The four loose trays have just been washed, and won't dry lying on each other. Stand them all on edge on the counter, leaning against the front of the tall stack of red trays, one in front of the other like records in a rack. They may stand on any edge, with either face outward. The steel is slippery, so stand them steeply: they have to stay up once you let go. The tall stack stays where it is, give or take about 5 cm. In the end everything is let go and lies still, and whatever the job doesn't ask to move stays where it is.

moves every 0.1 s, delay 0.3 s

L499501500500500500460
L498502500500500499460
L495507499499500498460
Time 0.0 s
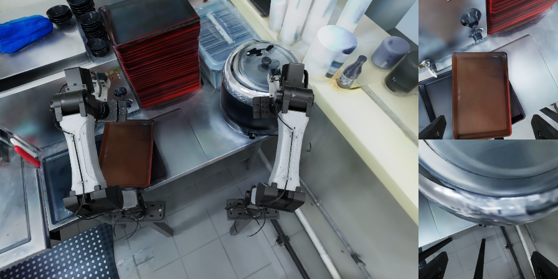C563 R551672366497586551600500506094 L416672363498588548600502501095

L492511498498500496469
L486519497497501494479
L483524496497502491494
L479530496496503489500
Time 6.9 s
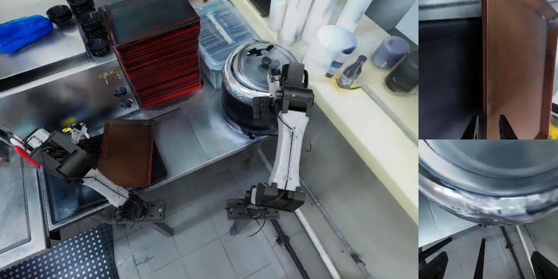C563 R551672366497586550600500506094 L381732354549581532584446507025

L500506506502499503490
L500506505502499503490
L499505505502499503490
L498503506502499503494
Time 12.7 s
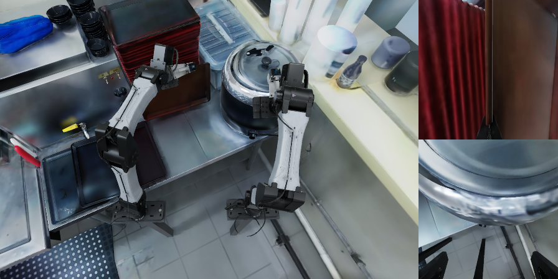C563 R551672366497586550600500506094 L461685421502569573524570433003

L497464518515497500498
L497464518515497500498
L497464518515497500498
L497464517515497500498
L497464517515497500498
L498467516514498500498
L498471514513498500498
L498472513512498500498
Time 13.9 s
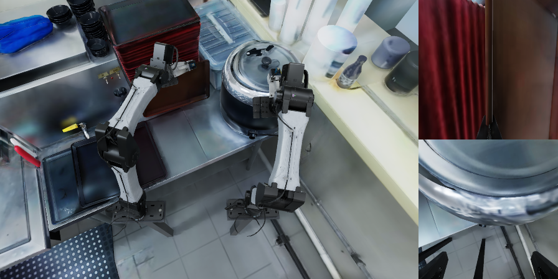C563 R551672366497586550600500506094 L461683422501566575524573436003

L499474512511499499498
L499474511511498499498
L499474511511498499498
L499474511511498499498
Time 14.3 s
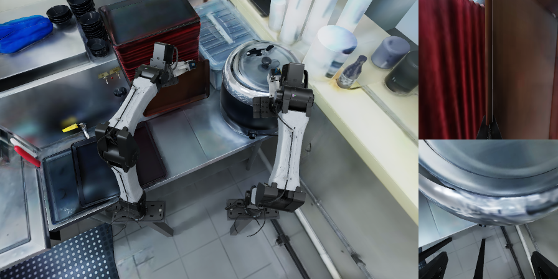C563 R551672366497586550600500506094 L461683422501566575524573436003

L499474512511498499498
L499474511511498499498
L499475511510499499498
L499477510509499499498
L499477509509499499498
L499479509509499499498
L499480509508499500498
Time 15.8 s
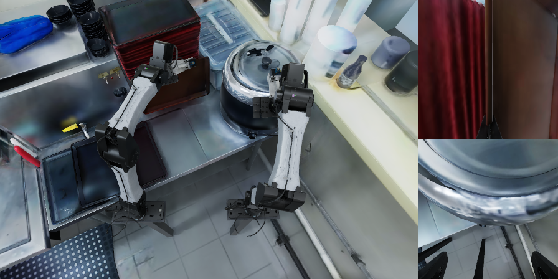C563 R551672366497586550600500506094 L461681424501563578524575439003

L493509516510498500498
L492502516511498499498
L492497516511498499498
L492493514510498499498
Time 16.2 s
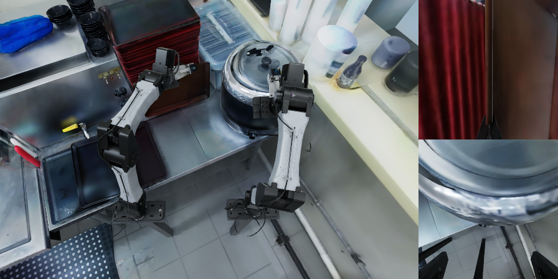C563 R551672366497586550600500506094 L461691424501564577523575438003

L494493513509498499498
L494494511508498499498
L494496510507498499498
L494498509506498500498
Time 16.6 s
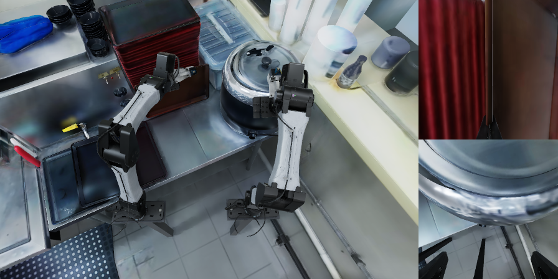C563 R551672366497586550600500506094 L461693426500562579524576440003

L494498509506498500498
L494499509506498500498
L493500509506498500498
L493501509506498500498
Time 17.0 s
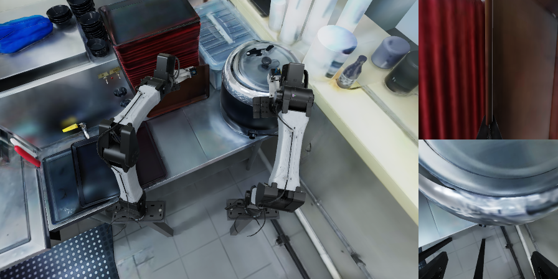C563 R551672366497586550600500506094 L461695426501561579524577441003

L493500509506498500498
L493500509506498500498
L493501509506498500498
L493501508505498500498
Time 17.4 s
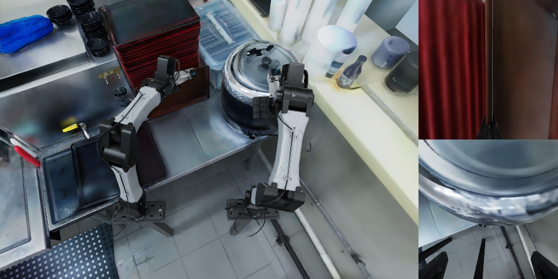C563 R551672366497586550600500506094 L461697426501561580524577441003

L493501507504498500498
L492501507504498500498
L492501507504498500498
L492501506503498501498
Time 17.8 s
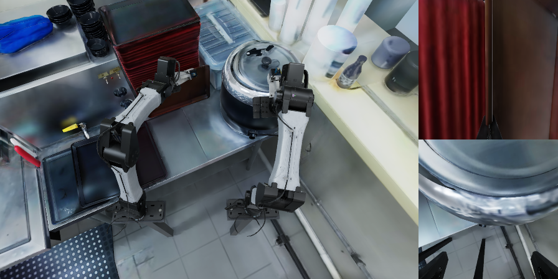C563 R551672366497586550600500506094 L461697427501559581525578443003

L493502506503498500498
L492502505503498500498
L492501505503498500498
L492502505503498500498
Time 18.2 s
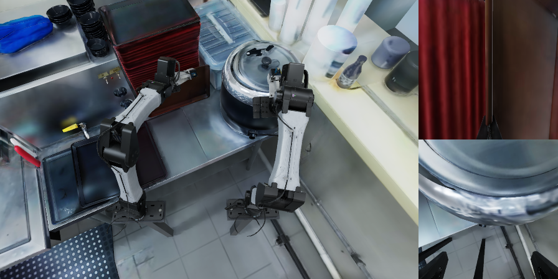C563 R551672366497586550600500506094 L461697427501558581524579443002

L492502505
L492502505
L492502505
L492502505
L492502505
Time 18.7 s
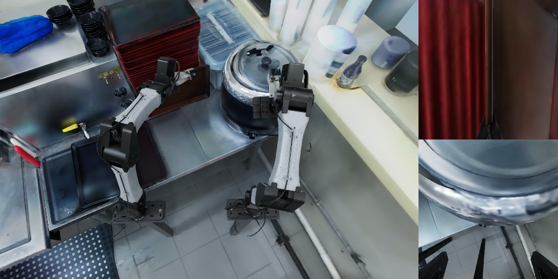C563 R551672366497586550600500506094 L461697428501558582524579444002

L492502505
L492502505
L493502504
L496502503
L498502501
hold
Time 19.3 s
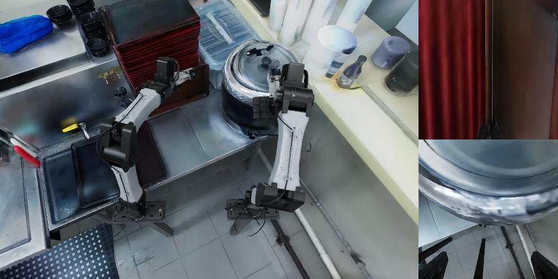C563 R551672366497586550600500506094 L460697428500556583524580445002

L501502500
L501502500
L501502500
L501502500
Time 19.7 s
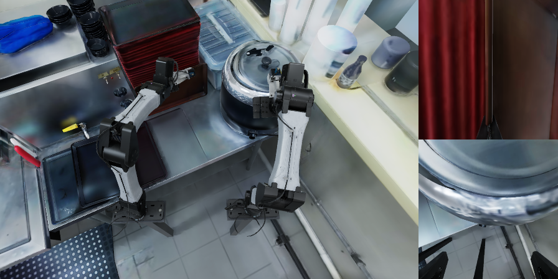C563 R551672366497586550600500506094 L459697429499555583524581446002

L501502500
L501502500
hold
L501502500
L501502500
L501502500499500499522
L501502500499500499522
L501501499499500500516
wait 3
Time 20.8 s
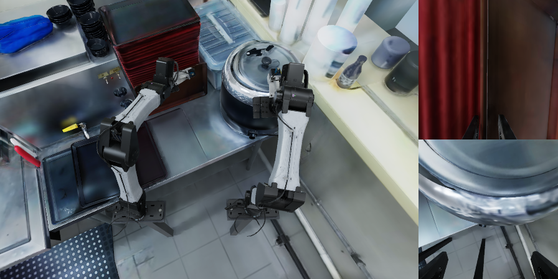C563 R551672366497586550600500506094 L459698429500556583526580446023

L500498500
L500497499
L501495499
L501493498
L502488496
L502482494
L504474490
L505466485
L505462474
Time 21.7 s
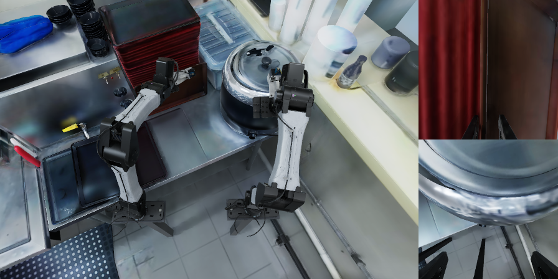C563 R551672366497586550600500506094 L459698429500557582527579445024

L505458462
L496462453500499497500
L484475447497496494500
L467497448490492489500
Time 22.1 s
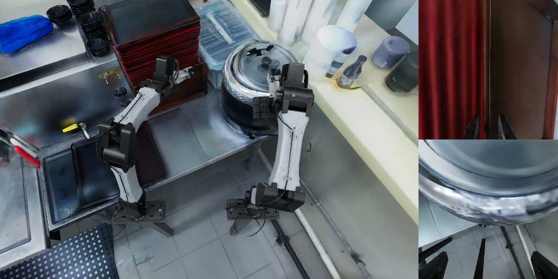C563 R551672366497586550600500506094 L460693425499558582526579445024

L456511450485489485500
L446519451483486481500
L447522448482486478500
L451521444482486476500
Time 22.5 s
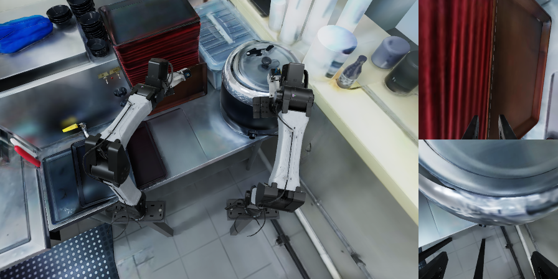C563 R551672366497586550600500506094 L451687412498561579537574444024

L454520444482486475500
L456521443482486474500
L458523442482487473500
L461524440482487472500
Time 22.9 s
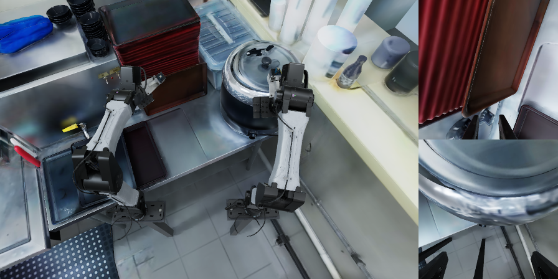C563 R551672366497586550600500506094 L429694401497574568562554444024

L464523440483487472500
L468522440484487472500
L470523440485487472500
L472527441485488471500
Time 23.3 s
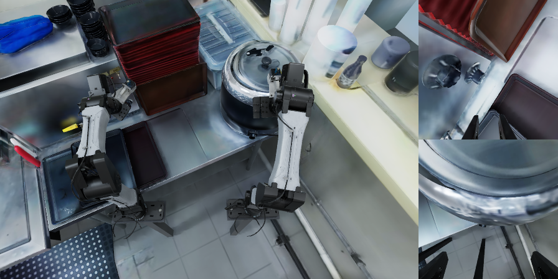C563 R551672366497586550600500506094 L407702387503584554584528453024

L473530443485488470500
L474528444487489471500
L474521447489489472500
L475514451492489474500
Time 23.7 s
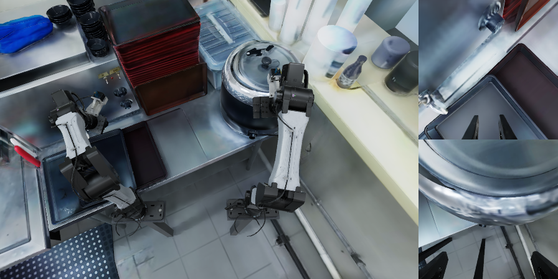C563 R551672366497586550600500506094 L391709372511588545596503471024

L475512453494489474500
L479512454494489475500
L481511455495489475500
L486509459496490476500
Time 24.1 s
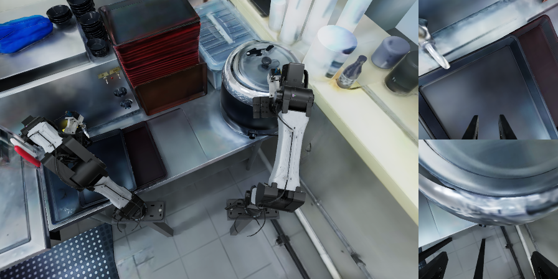C563 R551672366497586550600500506094 L371721354525589537597474497024

L488507463497490477500
L492504467497492479500
L495502471498492480500
L499499475498494482500
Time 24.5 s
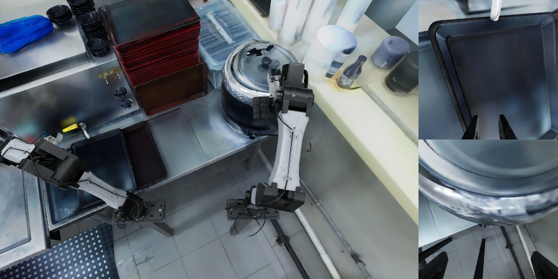C563 R551672366497586550600500506094 L357730340535586536589457517024

L503498478499495482500
L509498486499497485500
L515499492500499487500
L520498499500501489500
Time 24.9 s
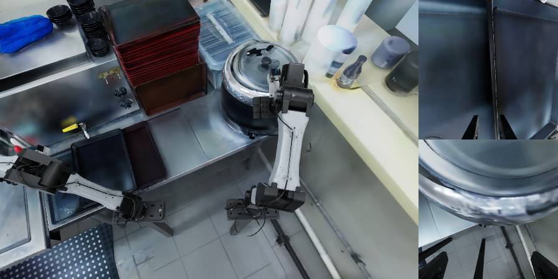C563 R551672366497586550600500506094 L350734332540583538581448527024

L522498502500501490500
L522498503500501491500
L522498503501501491500
L518495503501502493500
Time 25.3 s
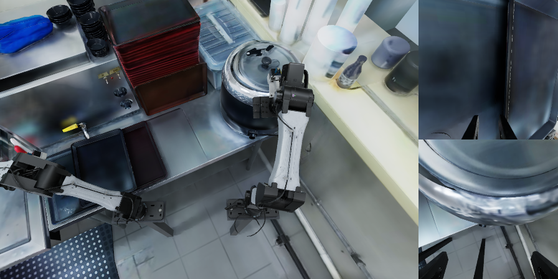C563 R551672366497586550600500506094 L349737329543582538577445531024

L517493503501502493500
L516492503501502493500
L517492503501502493500
L517492503501502493500
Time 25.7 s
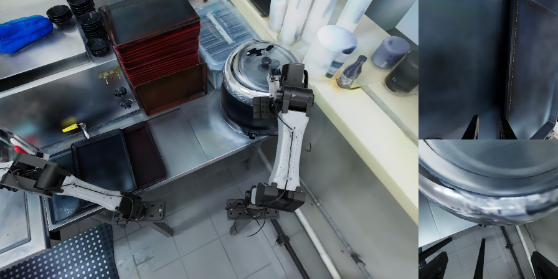C563 R551672366497586550600500506094 L350739329544581538576444532024

L517492503501502493500
L518491503501502492500
L518491503501502492500
L517491502501501493500
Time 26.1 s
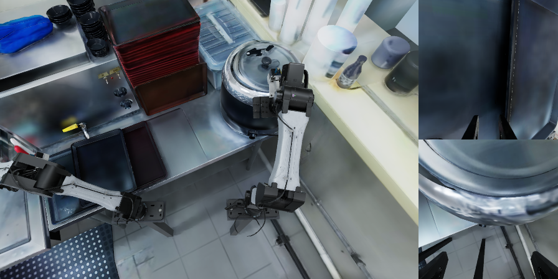C563 R551672366497586550600500506094 L350739329544581538577444532024

L516491502501501493500
L516491502501501493500
L514490502501501493500
L514490502501501493500
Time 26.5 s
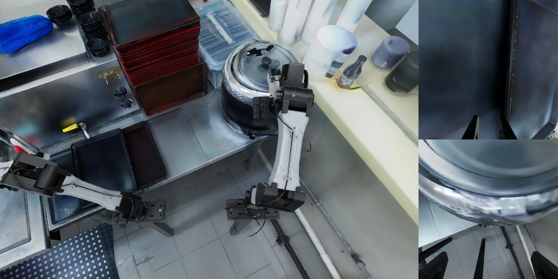C563 R551672366497586550600500506094 L350739329545581538576444531024

L514490502501501493500
L514490502501501494500
L514490502501501494500
L513491502501501494500
L512491502501501494500
L512491502501501494500
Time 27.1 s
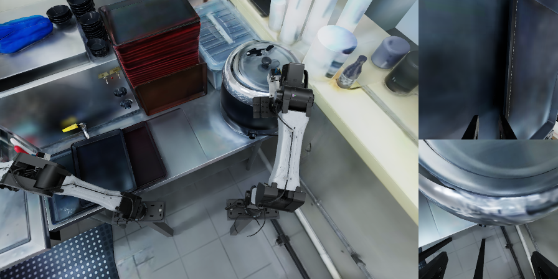C563 R551672366497586550600500506094 L351739329545581538576443531024

L511491502501501495500
L511491502502501495500
L510492502502501495500
L511492502502501495500
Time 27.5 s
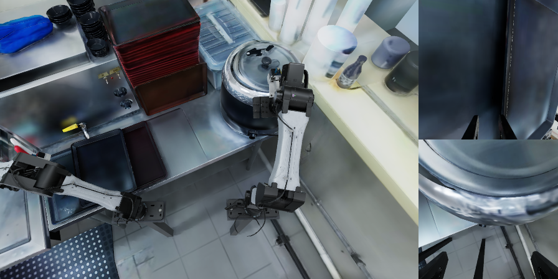C563 R551672366497586550600500506094 L351739329546580537575442531024

L510492502501501495500
L510492502501501496500
L510492502501501496500
L510492502501501496500
L511491502501501495510
L511491502501501496510
L513489503502501496505
L513488504502502497500
L515487505502502497500
L515487506502502498500
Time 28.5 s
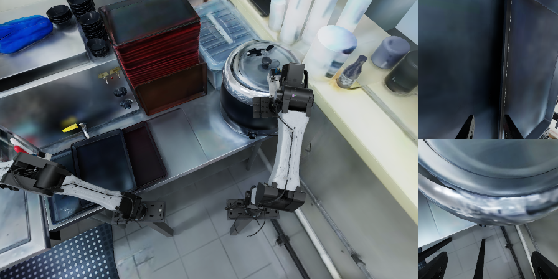C563 R551672366497586550600500506094 L352739330548580537574441531033

L514489506
L512491506
L509494507
L507496507
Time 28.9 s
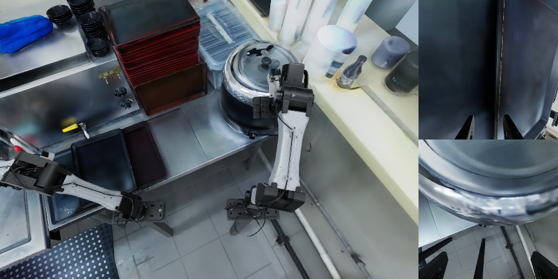C563 R551672366497586550600500506094 L355739330550578537573439530033

L506497507
L505497507
L504496506501499503483
L503496506501499503483
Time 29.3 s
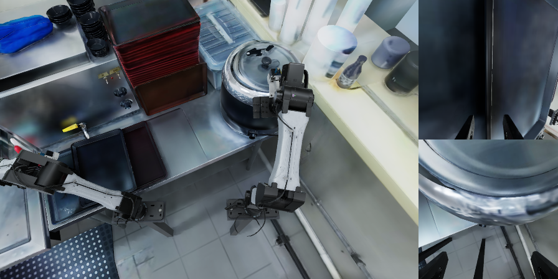C563 R551672366497586550600500506094 L358740332552577536572437529033

L503495506502499503484
L502495506502500502493
L502494505502500502495
L502493505
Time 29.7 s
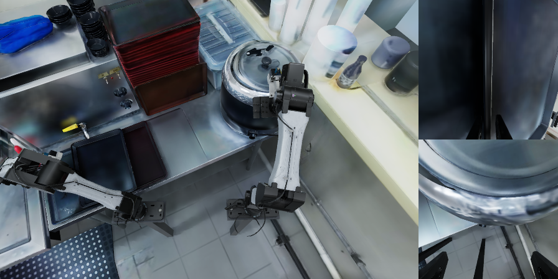C563 R551672366497586550600500506094 L360743333552578536572438530013

L502493504
L502492503
L501492503501500502493
L501492503501500502493
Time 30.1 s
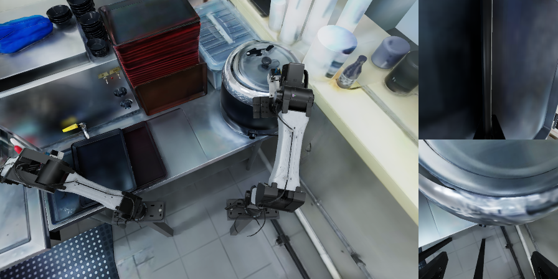C563 R551672366497586550600500506094 L361744334552578536573438529007

L501492503501500502494
L501493503
L501493502
L501492502
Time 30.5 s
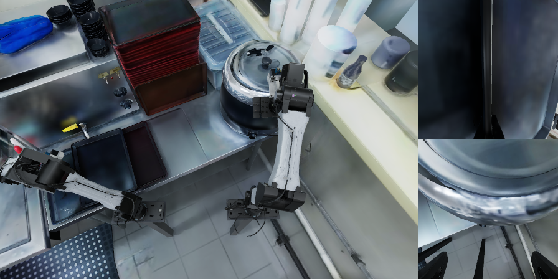C563 R551672366497586550600500506094 L361743334552578537573438529006

L501492502
L501490502
L502488502
L504486498
L507484494
L510478489503500504495
L512473486505500507495
L511459490510501512495
L509448497513502517495
L512436511517504520495
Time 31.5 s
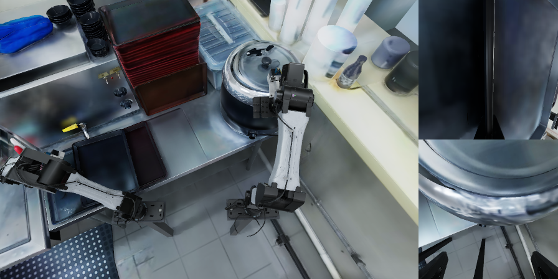C563 R551672366497586550600500506094 L363741332550578538573439530006

L517430522519506521495
L525427532519509521495
L534427540519511520495
L544430545517514518496
